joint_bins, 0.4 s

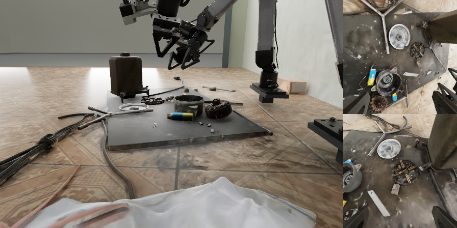R joints -26 94 55 -28 -44 -51, 360 -286 134, 54 52 -65, 60 -79 -13, 91. L joints -28 109 102 -55 15 -45, 396 -5 221, 27 -42 -87, 16 -87 47, 91. Camera 316 645 218, 7 -95 -30, -100 -7 0

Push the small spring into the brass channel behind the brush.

done
